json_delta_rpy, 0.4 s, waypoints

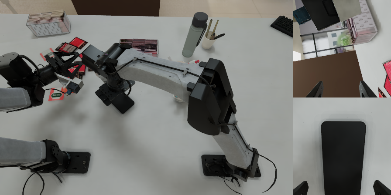R 262 128 60, 12 17 -98, 73 -68 -3, 93. L 357 272 154, 72 -69 -12, 1 18 -98, 52. Camera -3 2 571, 44 0 -90, 2 -100 1

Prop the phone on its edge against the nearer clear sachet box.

{"right": {"position": {"x": -0.1, "y": -2.7, "z": -27.3}, "rotation": {"roll": -2.2, "pitch": -0.3, "yaw": -0.6}, "grip": 1.00}, "left": {"position": {"x": 0.4, "y": -0.2, "z": 1.0}, "rotation": {"roll": 0.4, "pitch": -0.3, "yaw": -0.3}}}
